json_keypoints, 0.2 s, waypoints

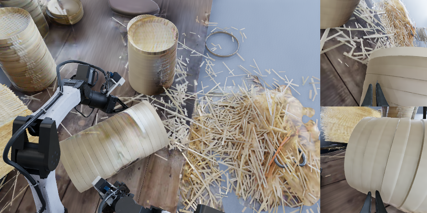R 151 213 101, 45 86 -23, 88 -47 0, 5. L 443 190 111, 20 -77 -61, -49 -61 62, 4. Camera -26 -19 954, 51 8 -86, 16 -99 0
{"right": {"points": [96.3, 109.7, 128.9, 139.8, 218.7, 100.9, 161.7, 207.2, 101.0]}, "left": {"points": [419.0, 282.6, 183.9, 436.7, 182.8, 118.5, 448.4, 197.4, 103.8]}}

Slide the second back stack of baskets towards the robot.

{"right": {"points": [94.3, 108.2, 127.5, 138.2, 217.0, 99.0, 160.3, 205.2, 99.1]}, "left": {"points": [420.7, 284.9, 184.8, 433.7, 179.2, 125.3, 455.3, 206.3, 98.1]}}
